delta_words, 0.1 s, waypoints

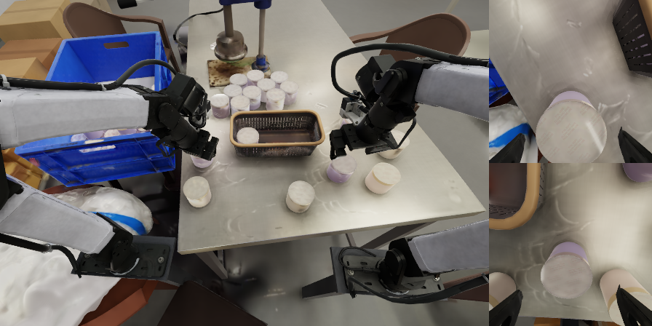R 260 463 332, -3 99 13, 99 1 16, 92. L -146 496 380, 12 94 33, 93 1 -37, 91. Camera 562, -2 83 55, 100 3 0

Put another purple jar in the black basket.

R right 0 tipaway 0 L right 2 down 6 away 2 tipaway 0 close 6
